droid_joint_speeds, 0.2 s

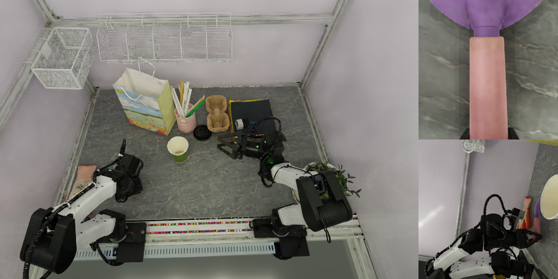R joints 14 76 23 56 -62 84, 260 -85 230, 24 97 3, 15 -1 -99, 70. L joints -17 60 24 -43 -8 -39, 164 278 23, 20 9 -98, 38 -93 -1, 26. Camera -174 -30 955, 53 -2 -85, -3 -100 0

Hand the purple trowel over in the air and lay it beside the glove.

[0.00, 0.00, 0.00, 0.00, 0.00, 0.00, 0.24, 0.00, 0.00, 0.00, 0.00, 0.01, 0.00, 1.00]
